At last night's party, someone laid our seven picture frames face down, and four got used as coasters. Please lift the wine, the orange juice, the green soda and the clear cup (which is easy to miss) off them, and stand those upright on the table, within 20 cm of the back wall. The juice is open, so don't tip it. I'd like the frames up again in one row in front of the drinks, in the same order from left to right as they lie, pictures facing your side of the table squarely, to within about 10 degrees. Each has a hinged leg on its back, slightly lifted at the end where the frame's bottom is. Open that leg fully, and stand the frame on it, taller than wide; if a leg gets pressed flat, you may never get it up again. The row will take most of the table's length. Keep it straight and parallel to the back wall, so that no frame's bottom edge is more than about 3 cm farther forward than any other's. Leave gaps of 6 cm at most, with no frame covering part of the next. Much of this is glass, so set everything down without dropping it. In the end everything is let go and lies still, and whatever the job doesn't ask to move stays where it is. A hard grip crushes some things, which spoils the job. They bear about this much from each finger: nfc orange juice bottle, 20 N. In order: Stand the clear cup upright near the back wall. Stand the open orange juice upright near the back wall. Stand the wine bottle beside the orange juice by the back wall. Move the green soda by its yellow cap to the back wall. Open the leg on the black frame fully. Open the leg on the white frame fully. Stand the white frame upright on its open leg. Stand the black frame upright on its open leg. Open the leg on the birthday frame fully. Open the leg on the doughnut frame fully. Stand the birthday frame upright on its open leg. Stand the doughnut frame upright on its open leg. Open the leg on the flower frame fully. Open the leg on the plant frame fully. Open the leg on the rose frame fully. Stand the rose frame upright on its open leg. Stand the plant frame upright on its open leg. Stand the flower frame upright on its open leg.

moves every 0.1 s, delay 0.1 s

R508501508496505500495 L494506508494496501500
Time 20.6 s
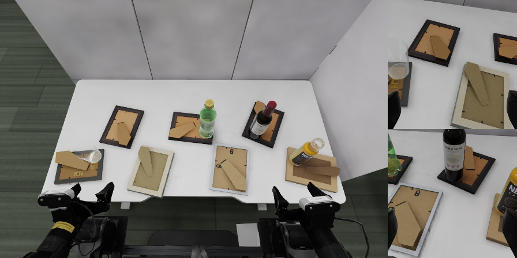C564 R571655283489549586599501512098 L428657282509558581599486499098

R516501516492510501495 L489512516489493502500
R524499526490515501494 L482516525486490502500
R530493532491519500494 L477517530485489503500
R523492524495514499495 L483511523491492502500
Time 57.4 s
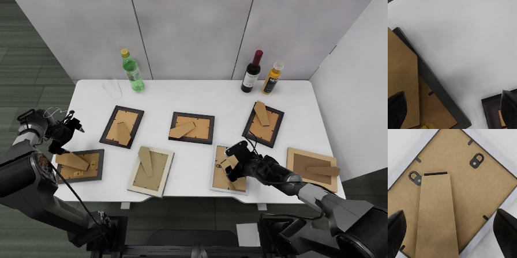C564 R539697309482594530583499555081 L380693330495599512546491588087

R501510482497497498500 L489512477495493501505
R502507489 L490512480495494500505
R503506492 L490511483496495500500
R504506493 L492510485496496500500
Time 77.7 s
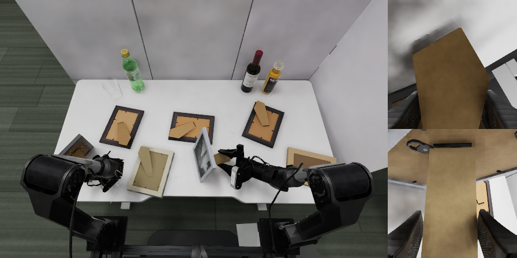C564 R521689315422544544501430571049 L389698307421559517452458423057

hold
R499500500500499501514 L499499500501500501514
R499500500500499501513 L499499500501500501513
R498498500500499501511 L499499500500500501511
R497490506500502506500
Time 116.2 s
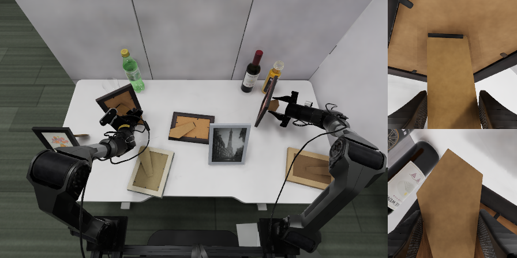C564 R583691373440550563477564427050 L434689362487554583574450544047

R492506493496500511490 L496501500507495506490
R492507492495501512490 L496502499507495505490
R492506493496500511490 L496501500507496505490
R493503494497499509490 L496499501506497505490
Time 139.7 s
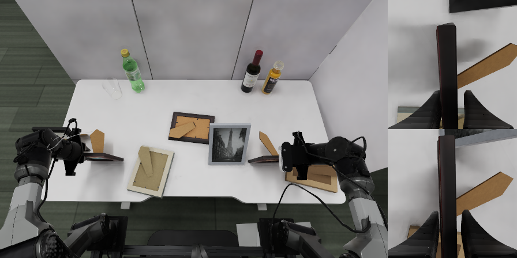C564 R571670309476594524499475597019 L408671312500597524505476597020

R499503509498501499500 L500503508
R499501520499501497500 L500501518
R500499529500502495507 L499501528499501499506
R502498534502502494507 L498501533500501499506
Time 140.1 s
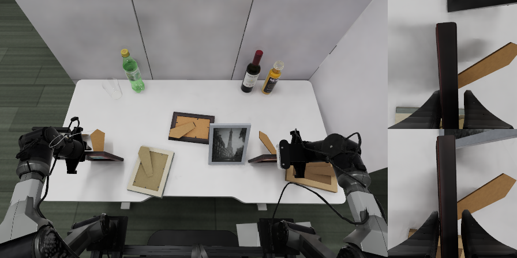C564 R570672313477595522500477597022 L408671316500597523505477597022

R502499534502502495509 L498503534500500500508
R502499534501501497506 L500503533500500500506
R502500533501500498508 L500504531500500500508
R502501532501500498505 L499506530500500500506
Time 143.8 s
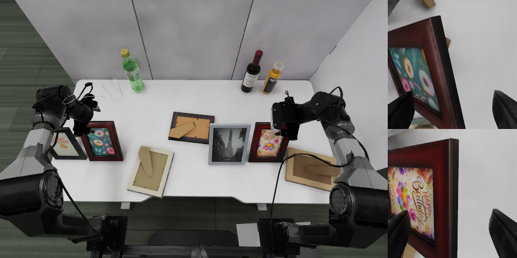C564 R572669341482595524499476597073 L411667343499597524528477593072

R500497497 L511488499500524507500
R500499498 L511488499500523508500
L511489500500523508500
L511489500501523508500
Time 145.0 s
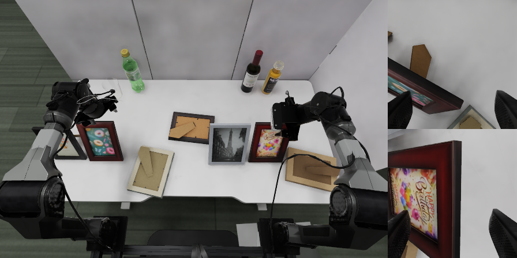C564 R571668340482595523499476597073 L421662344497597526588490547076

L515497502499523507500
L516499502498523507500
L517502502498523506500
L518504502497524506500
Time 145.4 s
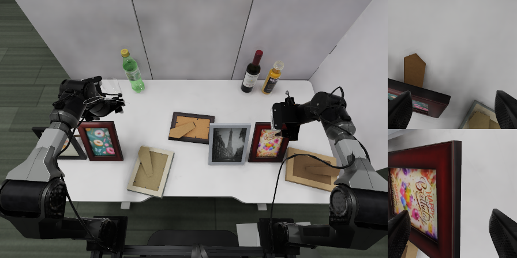C564 R571668340482595523499476597073 L427662345497596527598498520076

L519506503496524506500
L521507504497524506500
L523509504496523505500
L524510504496523505500
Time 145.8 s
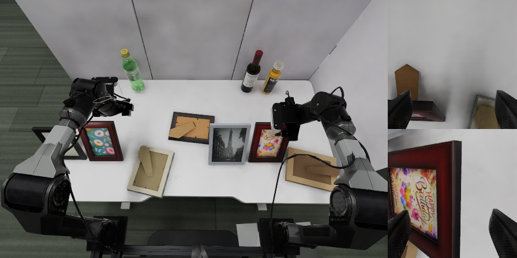C564 R571668340482595523499476597073 L433664346498597524600504493076

L526512504496523504500
L527514504496523504500
L530518504495523503500
L534520505495523503500
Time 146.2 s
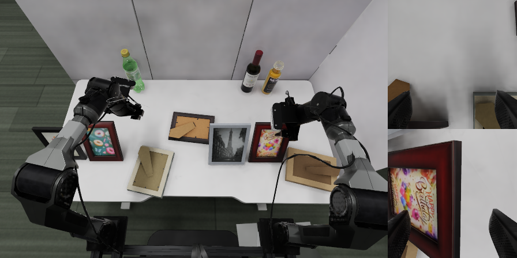C564 R571668340482595523499476597073 L441669347498598520594508468076

L536522505495523502505
L538523505495522501505
L530518504497516500500
L531518503497514498500
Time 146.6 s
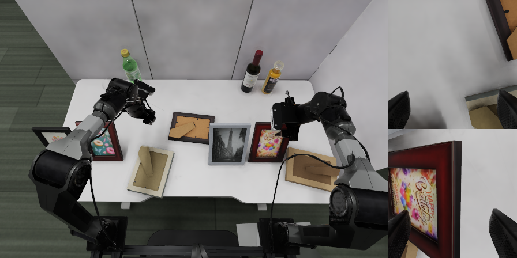C564 R571668340482595523499476597073 L451677349499599514583509445080

L534520503497514498500
L535520503497514497500
L538522502497515497500
L539522502497515497500
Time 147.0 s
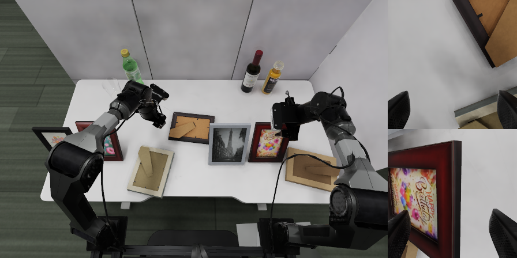C564 R571668340482595523499476597073 L459683349501599510575506434080

L538521502497515497500
L537521502498515497500
L535519502499514497500
L532516501499513497500
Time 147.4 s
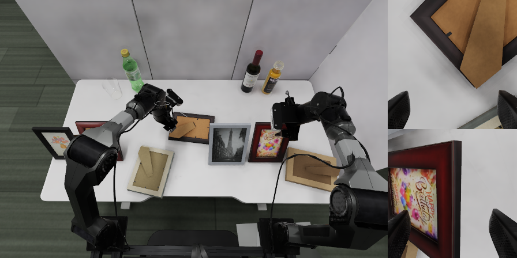C564 R571668340482595523499476597073 L470691350504600506563503422080

L526512500499511498500
L522510500499509498500
L518508500500507498500
L516506500500506497500
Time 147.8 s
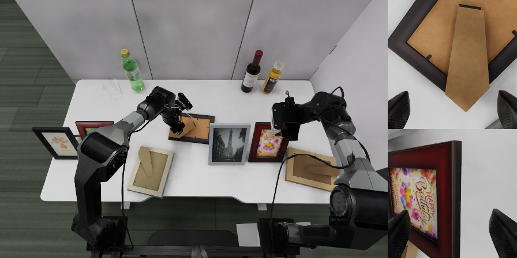C564 R571668340482595523499476597073 L477696350505600505553502415080

L514504500500505497500
L513503500500505498500
L513503499500505498500
L513504499500505498500
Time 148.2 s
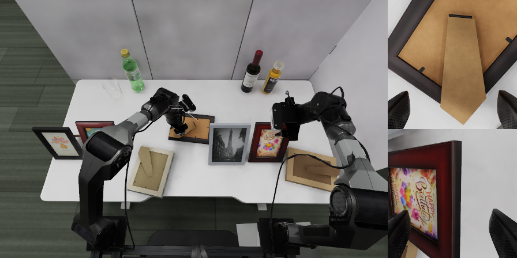C564 R571668340482595523499476597073 L480698351506600504548501412080

L512504499500504498500
L510502499500503498500
L507500499
L505498499
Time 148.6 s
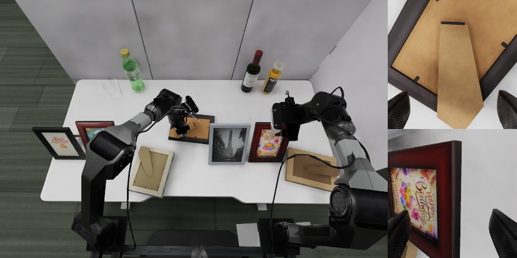C564 R571668340482595523499476597073 L483700350506600504544501410080

L505498499
L505498499
L505498499
L504499499
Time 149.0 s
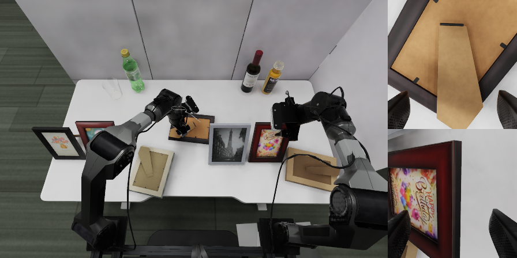C564 R571668340482595523499476597073 L483700350506600504544501410080

L503499499
hold
hold
hold
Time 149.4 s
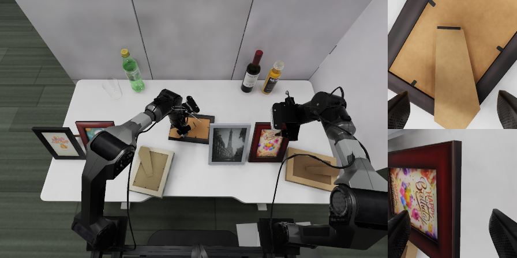C564 R571668340482595523499476597073 L484700350507600504544500410080

hold
L501506500500499499500
L503514500
L502519500
L501524498
L500522498
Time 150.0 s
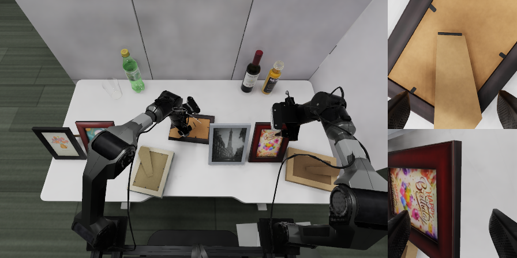C564 R571668340482595523499476597073 L485702351509599505544501410080

L500519498
L500514498
L499512498
L499509497499499500485
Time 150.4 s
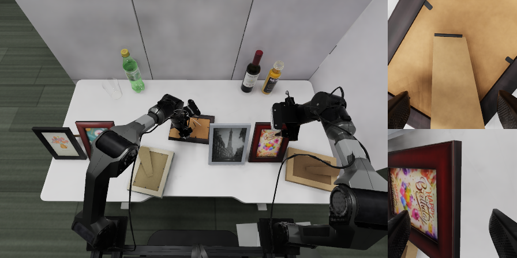C564 R571668340482595523499476597073 L486707351509599505544501410080

L498507497498499500485
L498505497498499500492
L498504497
L497504498
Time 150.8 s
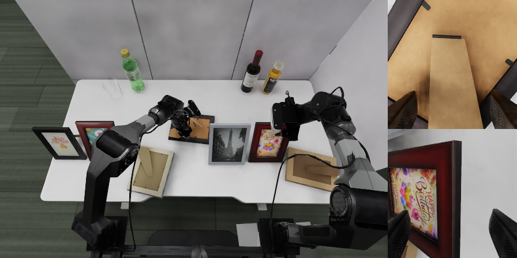C564 R571668340482595523499476597073 L486708351510599505545500410066

L497504498
L497504498499500501460
L497503498499500501460
L498502499499500501460
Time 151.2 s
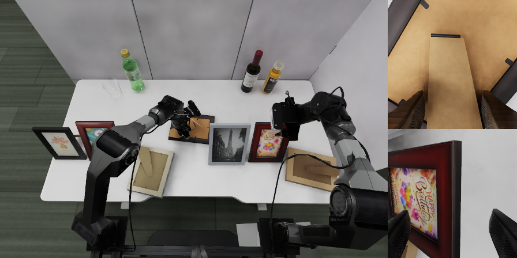C564 R571668340482595523499476597073 L486708351510599505545500410049

L498502499500500501460
L498502499500500501460
L498502499499500500460
L484500503498500504490
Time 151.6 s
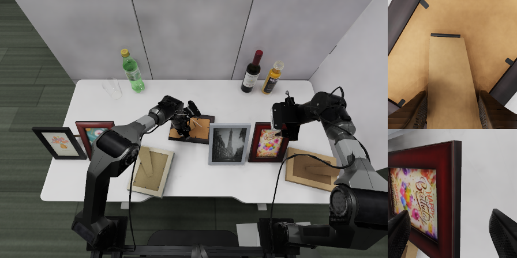C564 R571668340482595523499476597073 L486708351510599504545500410047

L469499507496500507490
L472499507497500507490
L465496509495500510490
L462494510495500512490
L457494511496504511490
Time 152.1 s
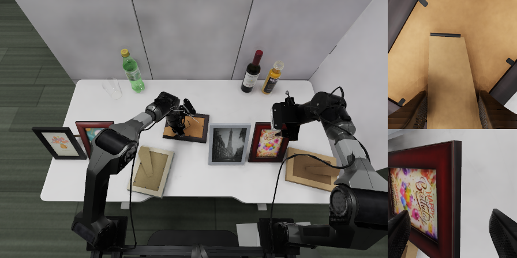C564 R571668340482595523499476597073 L477708353501600500544499410047

L455494512497507509490
L458495514498511507490
L462494515499513505490
L465495515500514504490
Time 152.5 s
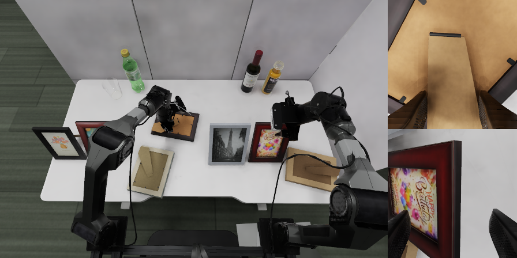C564 R571668340482595523499476597073 L464707357493600497535499406047

L468495514501515503490
L471494514501516503490
L474493515501518504490
L477494516501519503490
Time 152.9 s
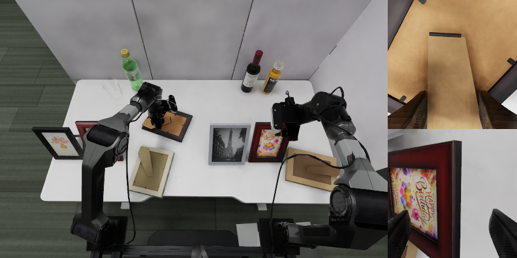C564 R571668340482595523499476597073 L455707361491600498519499402047

L479494515501519503490
L482493515502520503490
L484492514502520504490
L488491514502521506490
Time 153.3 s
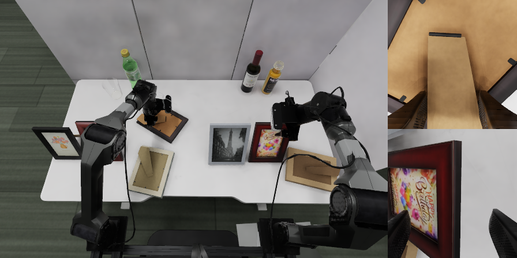C564 R571668340482595523499476597073 L449707365488599500497500400047

L490490514503521507490
L493489512503518510490
L496488511504515511490
L499487510505513512490
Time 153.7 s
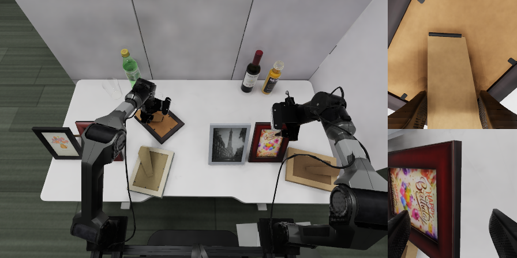C564 R571668340482595523499476597073 L446706368482598504480500402047

L502487508505512512490
L503486507506511513490
L504485506507510515490
L504485504508509516490
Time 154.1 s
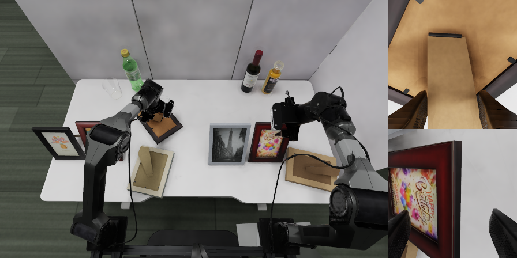C564 R571668340482595523499476597073 L446705370470595511467500406047

L506485503508508516490
L506485503508508515490
L506484503508508515490
L505485503509509515490
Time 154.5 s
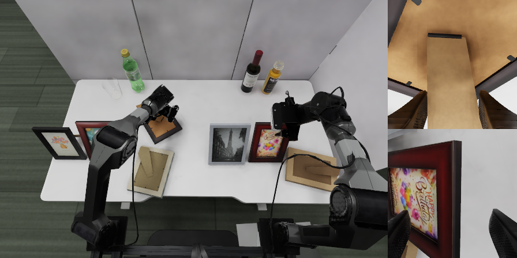C564 R571668340482595523499476597073 L448702371456587521459501409047

L506485502509511515490
L507485502510512514490
L508485503510513514490
L507487503507509509490
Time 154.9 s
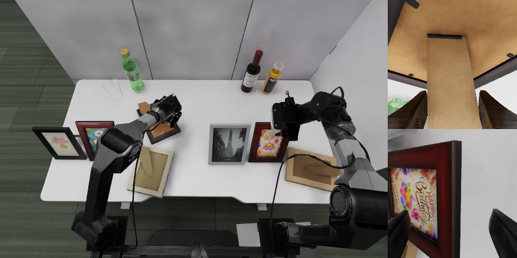C564 R571668340482595523499476597073 L449700370445577533449501414047

L506489503504506504490
L504491503503503501490
L504491503502503501490
L504491503502502501490
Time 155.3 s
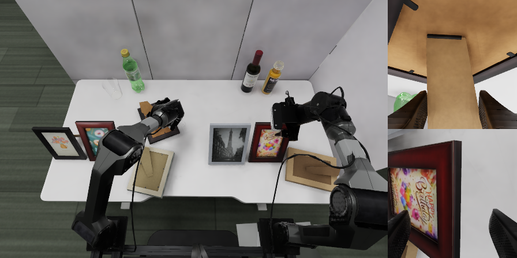C564 R571668340482595523499476597073 L450699370443573539445502416047

L504491503502502500490
L503492503
L502492503
L501493503
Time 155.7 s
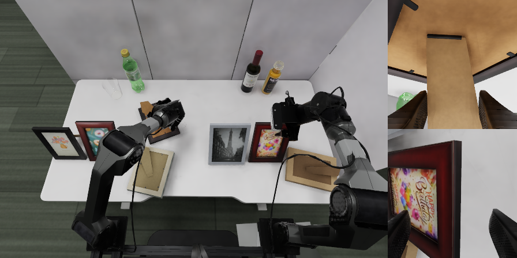C564 R571668340482595523499476597073 L450699370444573539444501417047

L501494502
L500496502
L500498501
hold
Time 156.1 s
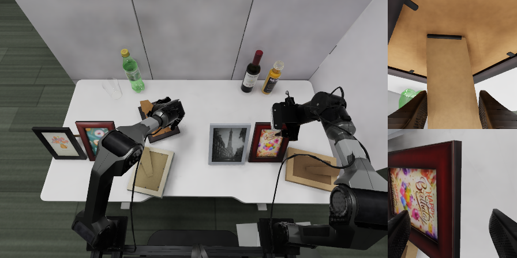C564 R571668340482595523499476597073 L450697371444572540444502418047

hold
L503496503499503499490
L505492506497507498490
L509486509495511496490
L511483511495512493490
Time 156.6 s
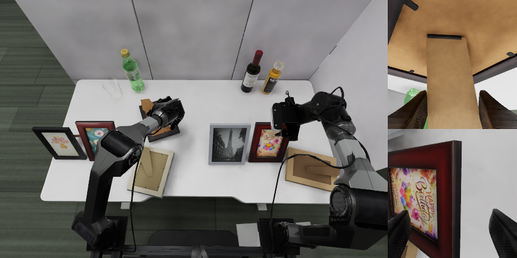C564 R571668340482595523499476597073 L453695372447574543437501422047

L515481511496510486490
L516480511498508481490
L517482509500503477490
L517484507501499476490
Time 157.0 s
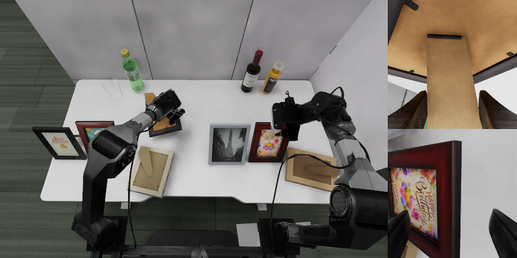C564 R571668340482595523499476597073 L457690375462581544431506428047

L517488505502495475490
L517490504502493475490
L516491503502491476490
L515492502501489476490
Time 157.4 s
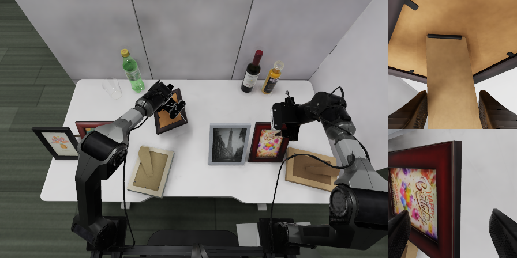C564 R571668340482595523499476597073 L462686376481588543438523425047

L514494501500487476490
L514494501500486475490
L514495500499485476490
L513495500499485476490
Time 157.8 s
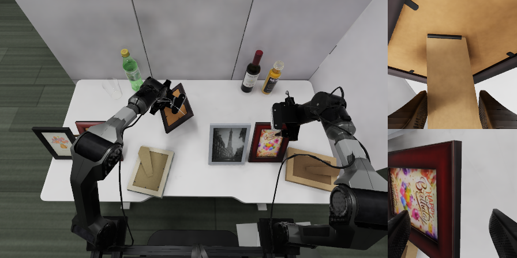C564 R571668340482595523499476597073 L466684375496591541453535419047

L513495500498484476490
L513495501498484476490
L513495501497484476490
L513495501497484476490
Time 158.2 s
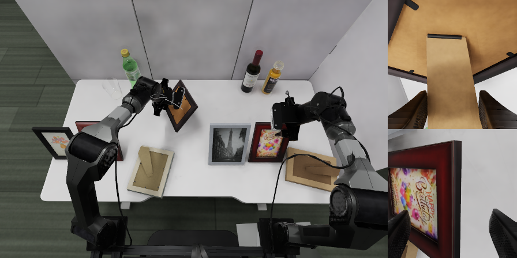C564 R571668340482595523499476597073 L469683374511592538474540412047

L513495500496483476490
L512495501495483476490
L512494501494483476490
L512494501494484477490
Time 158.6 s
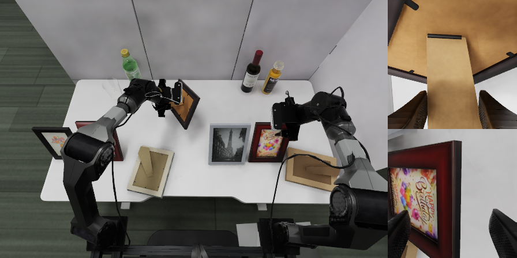C564 R571668340482595523499476597073 L474683372526590534499536407047

L513495501493484477490
L513495501493484477490
L514496501492484476490
L513496500492485476490
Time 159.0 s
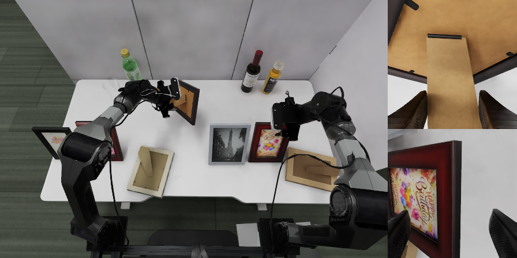C564 R571668340482595523499476597073 L478683370540586531519525405047

L514496500491486476490
L514497500491488476490
L515498500490489476490
L516500499489490476490
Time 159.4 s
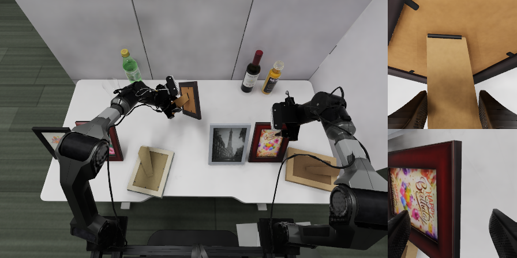C564 R571668340482595523499476597073 L483683368556578528535508407047

L517505498488491476490
L518508496487492476490
L519510494486493476490
L519510494485494476490
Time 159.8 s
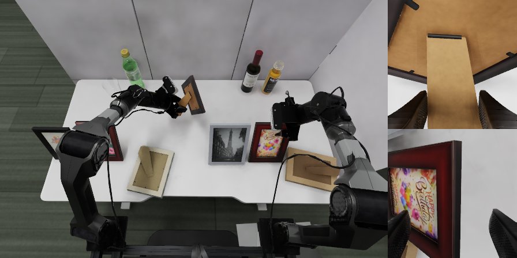C564 R571668340482595523499476597073 L488684367568569525542491410047

L517510494485493477490
L515509495486493479490
L510507497489494484490
L508505498489495486490
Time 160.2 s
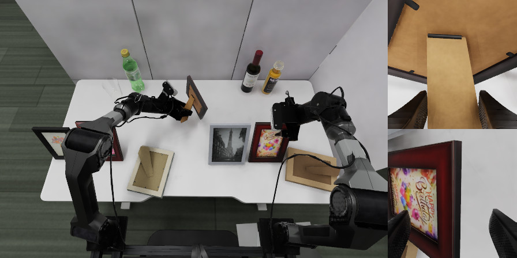C564 R571668340482595523499476597073 L494687364580556521544468416047

L507504498490495487490
L507505498489495487490
L505504499491496489490
L505505498490496489490
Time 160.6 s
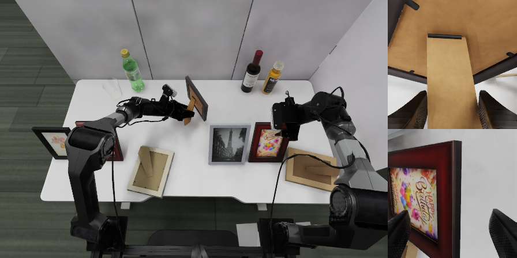C564 R571668340482595523499476597073 L496689363583552520544459420047

L505505498489495488490
L505504498490495489490
L503502499493496492490
L502499500495498494490
